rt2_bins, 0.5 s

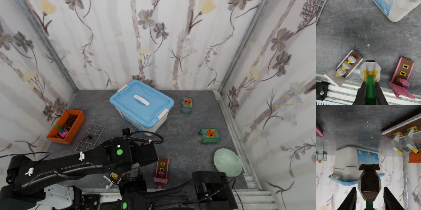R 111 43 137, 84 13 -52, -15 99 0, 41. L 153 49 192, 41 7 -91, 18 -98 0, 14. Camera -57 -60 803, 63 -1 -77, 0 -100 1

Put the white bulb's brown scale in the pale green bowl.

0 133 129 125 127 128 125 141 128 128 128 128 128 128 255
